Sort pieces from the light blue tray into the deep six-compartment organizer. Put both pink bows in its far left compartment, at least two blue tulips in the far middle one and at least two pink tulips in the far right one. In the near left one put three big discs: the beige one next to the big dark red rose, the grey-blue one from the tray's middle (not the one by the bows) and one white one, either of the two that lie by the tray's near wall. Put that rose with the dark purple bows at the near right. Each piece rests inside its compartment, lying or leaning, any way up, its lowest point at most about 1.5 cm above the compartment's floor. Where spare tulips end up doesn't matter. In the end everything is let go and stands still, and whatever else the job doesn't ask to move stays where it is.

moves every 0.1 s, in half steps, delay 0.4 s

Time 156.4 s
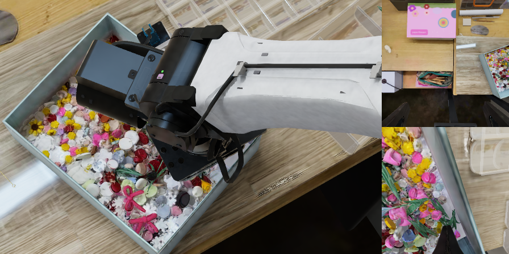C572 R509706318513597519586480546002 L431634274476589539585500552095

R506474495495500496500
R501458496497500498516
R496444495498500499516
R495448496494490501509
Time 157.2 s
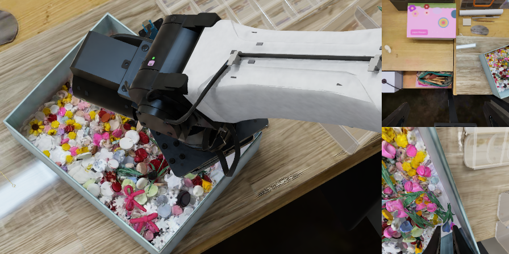C572 R510703317518597515585477547017 L431634274476589539585500552095

R491474496475450503500
R490478493473448502500
R492480491473448502500
R493488490476452499500
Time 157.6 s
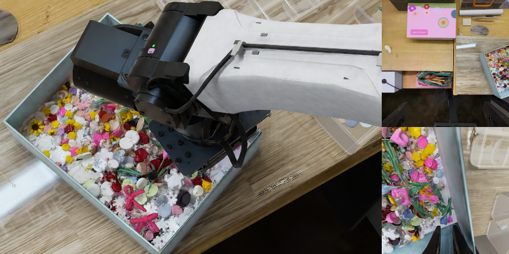C572 R511701317518598510578480559017 L431634274476589539585500552095

R497494488477458497500
R496502489481470498500
R498506493487482500500
R496508495493490502500
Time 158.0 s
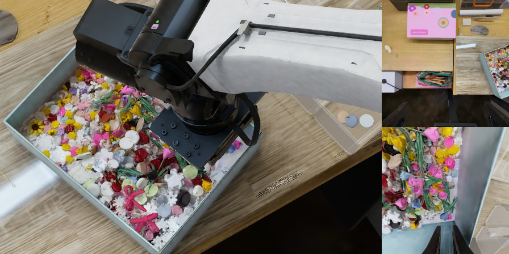C572 R510699317516599503562488577017 L431634274476589539585500552095

R495508496496494502500
R495506496
R496506495
R498504493
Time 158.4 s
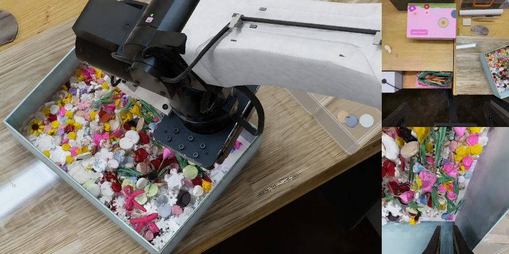C572 R510700316518598498550492586017 L431634274476589539585500552095

R499502494
R499502494
R499502494
R499502494
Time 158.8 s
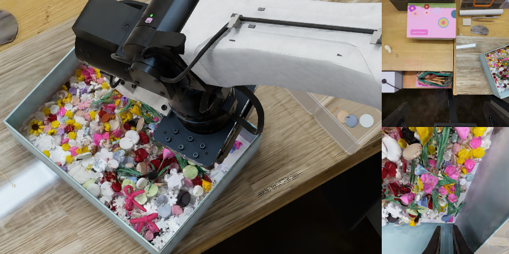C572 R510701316517599499549493587017 L431634274476589539585500552095

R498502493
R498502496
R498502496
hold
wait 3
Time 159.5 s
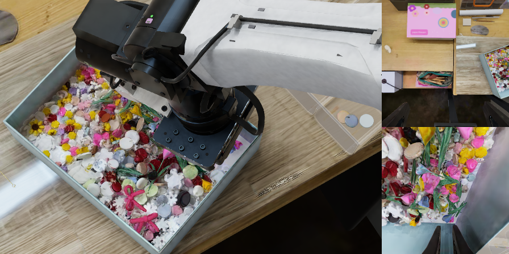C572 R510701316517599498549494587017 L431634274476589539585500552095

R502504497499506494500
R505508496498512489500
R507512498499518484500
R508508499501522483500
R503496502503518490500
R500492503502514494500
R498490503504510498500
R498488503503506500500
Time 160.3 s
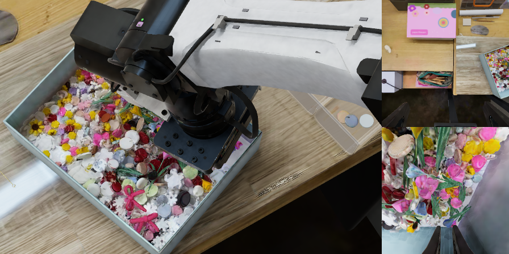C572 R511704315522597495552493585017 L431634274476589539585500552095

R498490503
R498490503
R498490503
R498490503
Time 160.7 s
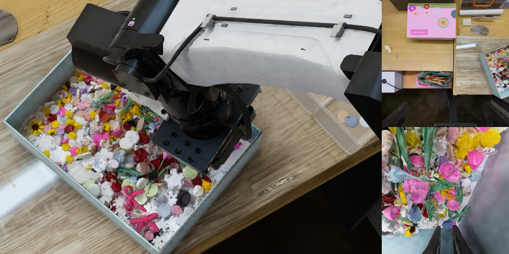C572 R511705315525597494555491583017 L431634274476589539585500552095

R498490503
R496490502
R496490502
R498490503
R498490503
R498490503
R498490503
R498490503
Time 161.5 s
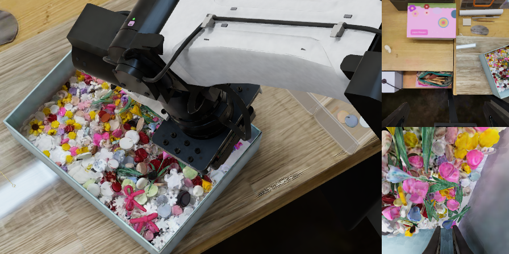C572 R511705315525597494556491582017 L431634274476589539585500552095

R498490503
R499490502
R500494500
R502494501
R502496501
R499496502
R499496502
R499496502
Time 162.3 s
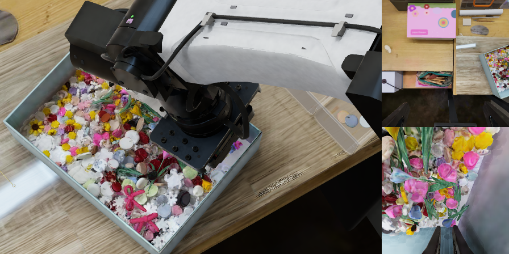C572 R511704315525597494557490582017 L431634274476589539585500552095

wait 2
R503502500500500497500
R504508498
R505512496499500494500
R505516496498500493500
R506518495496500492500
R506516495498500493500
R504510498
R501508498
R501508498
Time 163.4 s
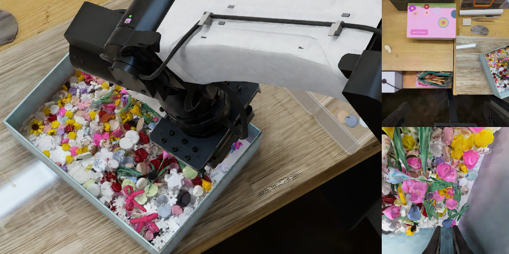C572 R511704315526596493557490581017 L431634274476589539585500552095

R501508498
R501508498
R501508498
R498506499
R498504499
R497504498
R496502499
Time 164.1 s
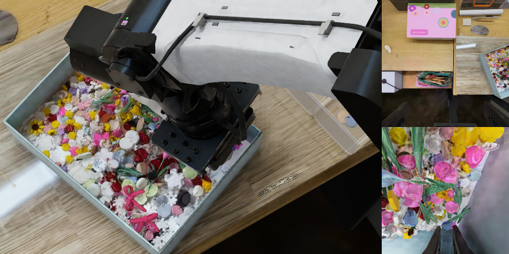C572 R512705315528596492557489581017 L431634274476589539585500552095

R496502499
R497502498
R496502499
R496502499
R497502498
R496502499
R496502499
R497502498
R496502499
R496502499
R496502499
R496502499
R496502499
R497502498
R497502498
R496502499499498502492
R496500499500498503492
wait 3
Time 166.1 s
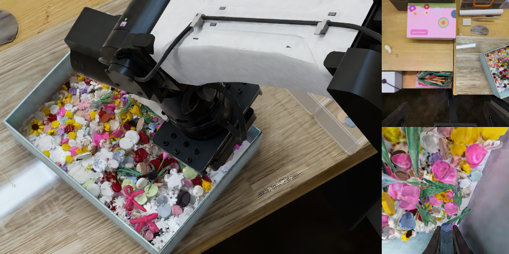C572 R512706315529595492557489581015 L431634274476589539585500552095

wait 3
R494490501501500506500
R489480502504500508500
R486470502506500512500
R484460505508500516500
R486460505506500515500
R492468504504502511500
R499480502
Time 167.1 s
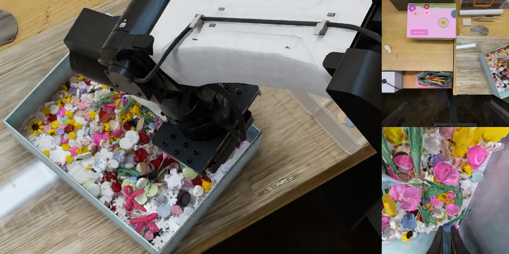C572 R512706315529595493557489581012 L431634274476589539585500552095

R502484501
R503484500
R503486500
R503484500
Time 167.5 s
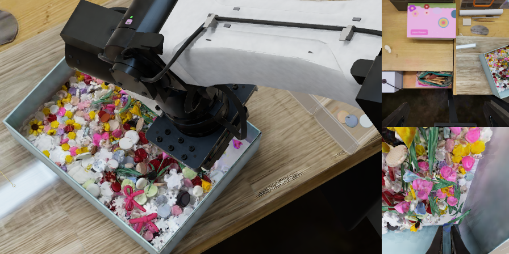C572 R510702315523597496557490582012 L431634274476589539585500552095

R503484500
R503486500
R503484500
R503484500
R503484500
R503484500
R503484500
R503486500
R504490501
R506496499
R506500499
R506500499
R506500499
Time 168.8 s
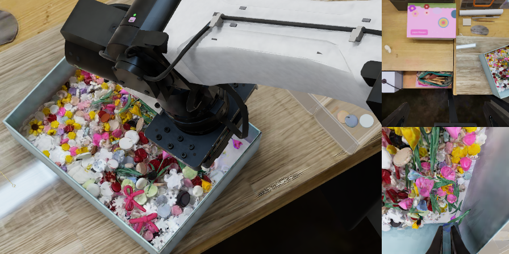C572 R509701315521598497557490581012 L431634274476589539585500552095

R506500499
R506500499
R506500499
R504500501
R504500501
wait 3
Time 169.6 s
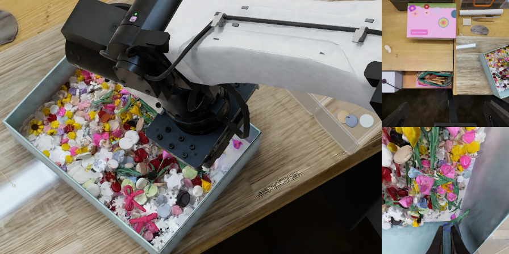C572 R509700315521598497557490581012 L431634274476589539585500552095

R502490501
R502478501
R500448500
R498418503
R525408524502506504500
R561414539499514504500
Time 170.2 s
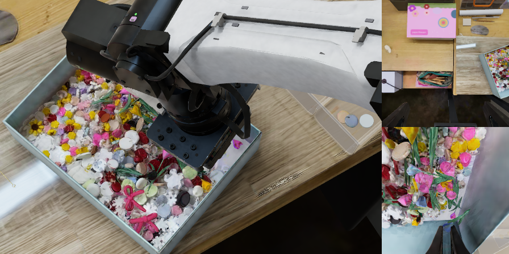C572 R510700315522597496557490581012 L431634274476589539585500552095

R588448547496518502500
R592476550494516501500
R587500541492510501500
R556510525493502500500
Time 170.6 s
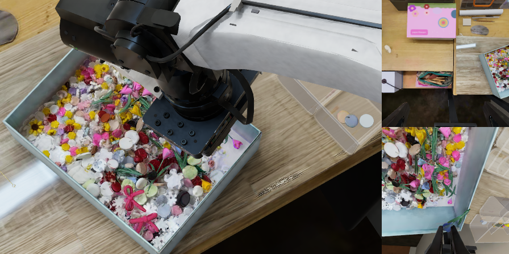C572 R509691315520598497558491581012 L431634274476589539585500552095

R551508529495502504500
R553506536498504506500
R566506543498508509500
R551504539500506507500
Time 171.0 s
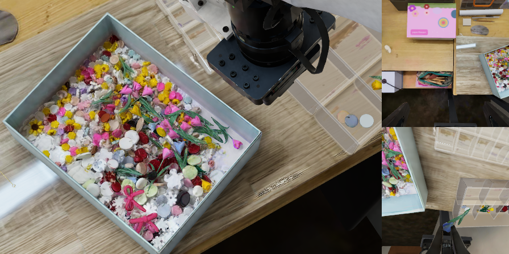C572 R525684325517598493570493571011 L431634274476589539585500552095

R545506540501504508500
R548510542498504509500
R561514549500508510500
R547510541501504508500
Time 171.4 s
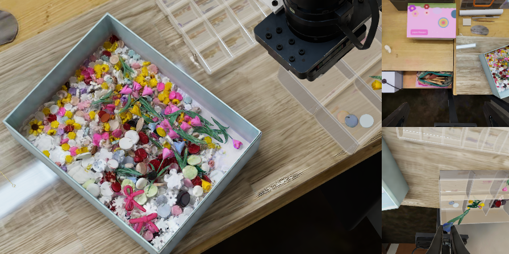C572 R535684330515598489576496565011 L431634274476589539585500552095

R528538529501498506500
R512560524501494506500
R510574523501494506500
R508564526501496506500
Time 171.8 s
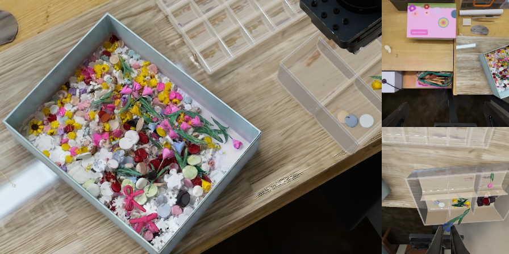C572 R545684336511599487581499559011 L431634274476589539585500552095

R499560524502496504500
R494556521502496504500
R493556515
R493552512
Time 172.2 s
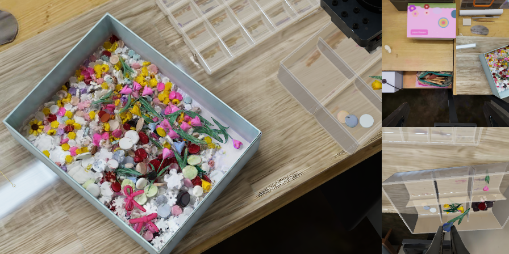C572 R549690338509599487581500558011 L431634274476589539585500552095

R493546512
R494542511
R496540509
R497538508
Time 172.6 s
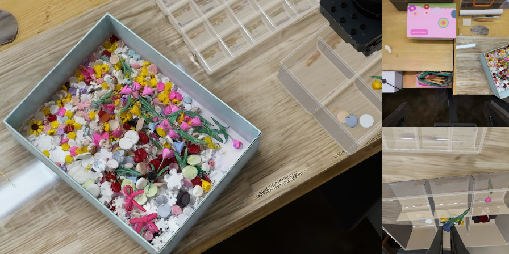C572 R549696339509599487582500558011 L431634274476589539585500552095

R498536506
R498536506
R498532503497496500505
R498526503497496500505
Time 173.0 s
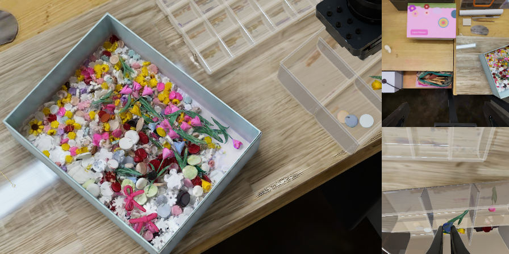C572 R549700340508599488582500558011 L431634274476589539585500552095

R499522502
R499520502
R500520500
R500520500
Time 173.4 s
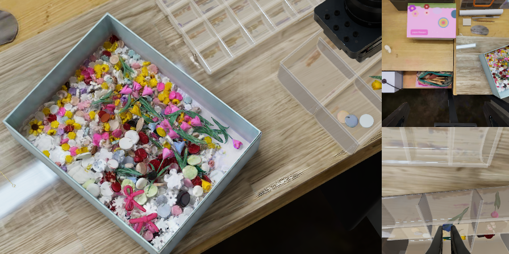C572 R549702341508599488582500558012 L431634274476589539585500552095

R500520500
R500520500
R499520502
R500518500
R499514502
R500514500
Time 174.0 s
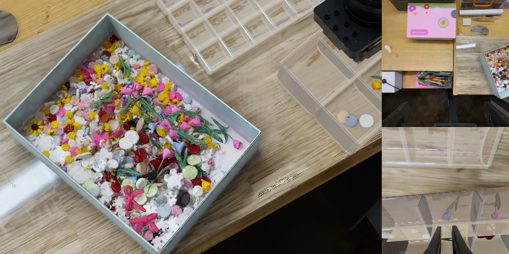C572 R548702341508599489581500558015 L431634274476589539585500552095

R500514500
R500514500
R500512500
R500512500
R500512500
R500512500
R500512500
R500512500
R500508500
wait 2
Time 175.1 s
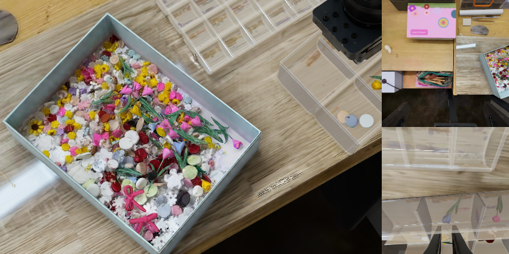C572 R548704341508599488581500559015 L431634274476589539585500552095

hold
R501490498
R500478500
R502446501
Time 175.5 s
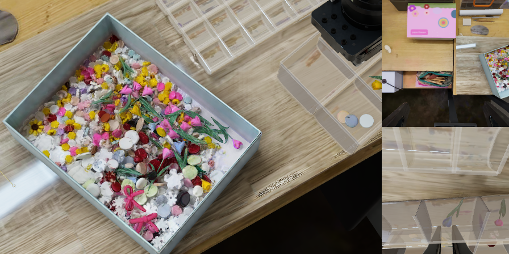C572 R548705341508599487580501559015 L431634274476589539585500552095

R502414501
R478392493505492504500
R454386478508484506500
R437416457505476506500
R420448447504470508500
R420474447502472507500
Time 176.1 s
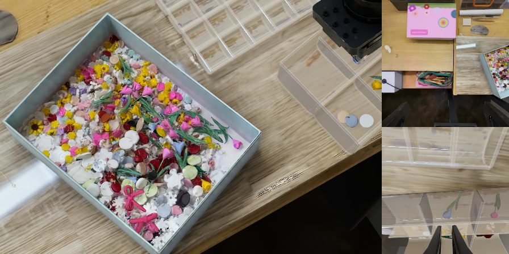C572 R548700341508599487580501559015 L431634274476589539585500552095

R444480465505482506500
R443482469507484508500
R436482469510482510500
R421482465512478511500
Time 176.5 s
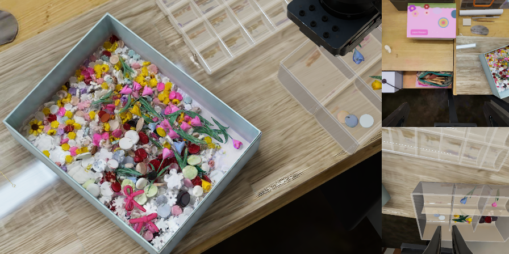C572 R538690336507599491571502571015 L431634274476589539585500552095

R433482472512482511500
R434482475510484513500
R428482475512484514500
R415482470512478514500
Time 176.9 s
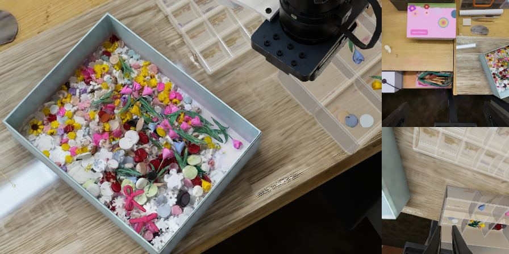C572 R529689330506599492561503579015 L431634274476589539585500552095

R425480476510482513500
R423488482512482514500
R423500482510482513500
R420506479510478513500
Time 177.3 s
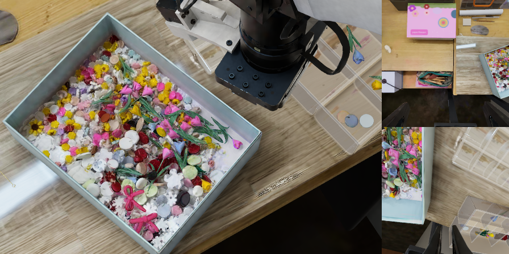C572 R520690324504600495550502587015 L431634274476589539585500552095

R435502486509484512500
R456510499507494510500
R468516509507500510500
R474526505505500506500
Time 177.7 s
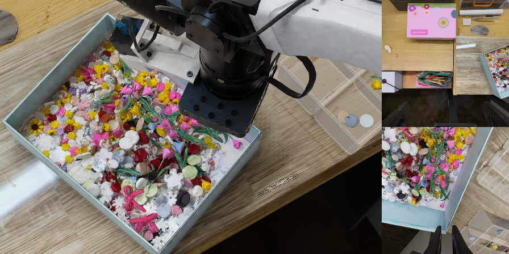C572 R510690319500600498538502592015 L431634274476589539585500552095

R480530503
R484528501
R484522498
R486512499505502504500
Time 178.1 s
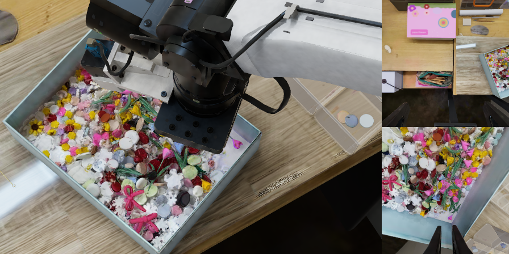C572 R504693317497600500533501594015 L431634274476589539585500552095

R486510499
R488512499
R490518500
R493518500
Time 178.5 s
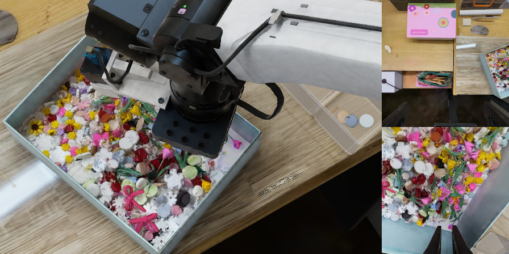C572 R503697317497600500533501594015 L431634274476589539585500552095

R492512501
R490504500
R490500500
R493500500
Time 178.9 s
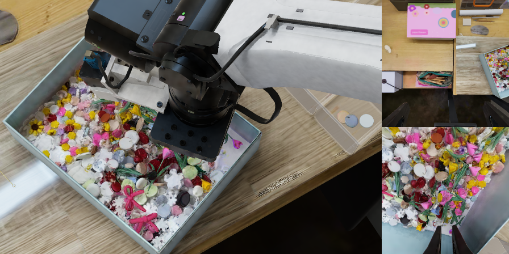C572 R503699317497600500533501594015 L431634274476589539585500552095

R493500500
R493500500
R494500498
R493500500
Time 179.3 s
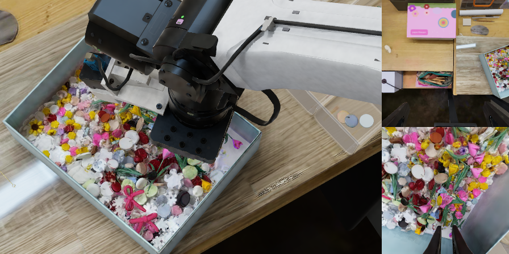C572 R503700317496600500533501594015 L431634274476589539585500552095

R494500498
R494500498
R493500500
R493500500
R494500498
R494500498
R493500500
R494500498
R494500498
R494500498
R494500498
R494500498
R496500499
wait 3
R500504503500500497500
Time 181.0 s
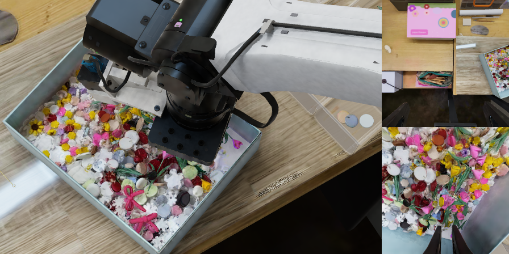C572 R502700317496600501533501594015 L431634274476589539585500552095

R502512501
R503516500496498495500
R504516498496498495500
R504514498
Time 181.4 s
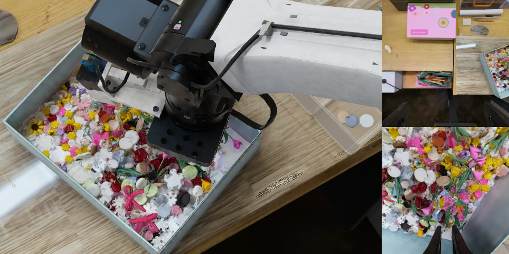C572 R502700317496600501534500594015 L431634274476589539585500552095

R504512498498498496500
R503512500
R504512498498498496500
R503508500
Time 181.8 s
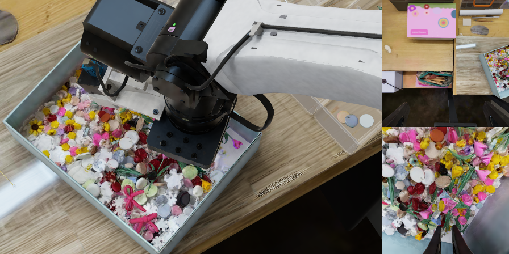C572 R502703317498600500534501594015 L431634274476589539585500552095

R502504501
hold
hold
hold
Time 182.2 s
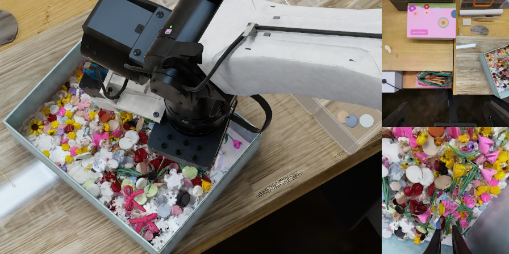C572 R503704316500600499534501594015 L431634274476589539585500552095

R500500500498498499495
R500500500498500499495
R500500500498500499495
R498500499497500500495
R500500497497500500495
R498500496496500502495
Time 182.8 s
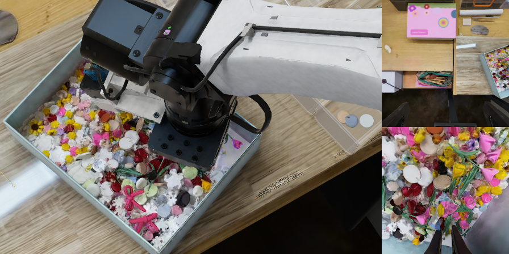C572 R503705317501600499534500594013 L431634274476589539585500552095

R498500496
R498500496
R498500496
R498500496494500501507
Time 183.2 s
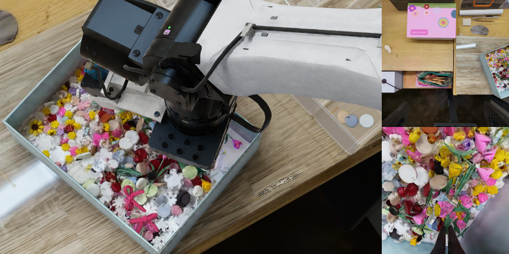C572 R503705317501600501534499594005 L431634274476589539585500552095

R496500495
R498500493
R498500493
R496500495
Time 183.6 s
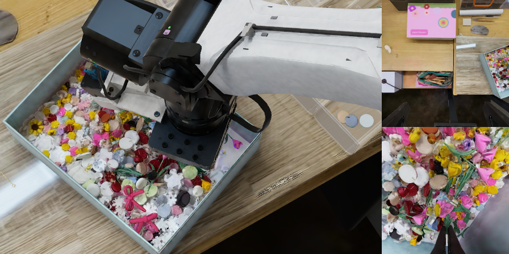C572 R503705317501600500534499594005 L431634274476589539585500552095

R498500493
R496500495
R498500493
R498500496
R498500496
R498500496
R496500495
R498500493
R498500493
R496500495
R498500496
R498500496
R496500495
R498500493
R496500495
R498500496
R498500496
R498500496
R498500493
R498500493
R498490496499498504500
R500480497500498507500
R501470498503498510500
R501460498505498514500
R501460498505498514500
R500462503506498512500
R499472504506500509500
R502482504505500506500
R504482505504500505500
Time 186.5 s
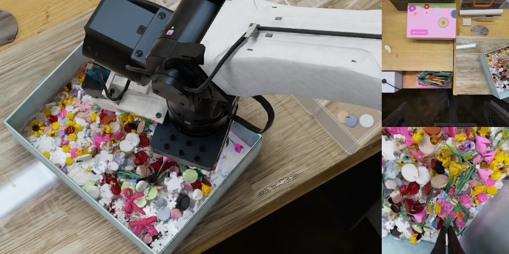C572 R503703316499600500534500594005 L431634274476589539585500552095

R502482507505500506500
R500480507505500506500
R501480508505500506500
R501480508505500506500
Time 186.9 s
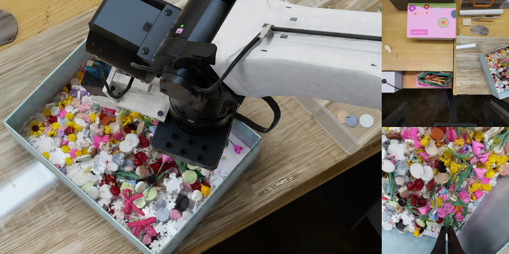C572 R503702316497600500533501594005 L431634274476589539585500552095

R501480508506500505500
R500480507506500505500
R500480507506500505500
R500480507506500505500
R500480507506500505500
R500480507506500505500
R501482506506500505500
R504488505
R505498504
R506504502
R505506504
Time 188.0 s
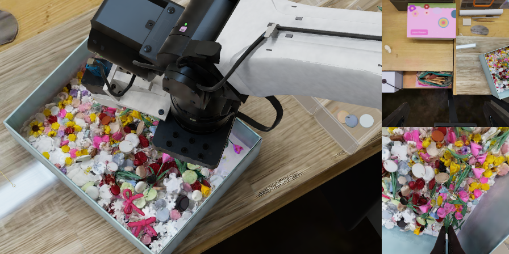C572 R503701316496600500533501594005 L431634274476589539585500552095

R503504502
R503504502
R503504502
R503504502
R503504502
R503504502
R502504504
R500502503
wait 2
